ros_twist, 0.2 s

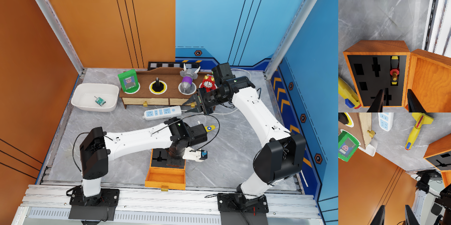R 305 -67 254, 1 80 -60, -83 -33 -46, 27. L 136 -29 120, -1 2 -100, -100 4 1, 33. Camera -134 -26 905, 54 4 -84, 4 -100 -2

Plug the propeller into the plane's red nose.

right_twist: {linear: {x: 0.000, y: 0.000, z: 0.000}, angular: {x: 0.00, y: 0.00, z: 0.00}}
right_gripper: {position: 0.027}
left_twist: {linear: {x: -0.005, y: 0.010, z: -0.066}, angular: {x: 0.02, y: -0.02, z: -0.03}}
left_gripper: {position: 0.032}
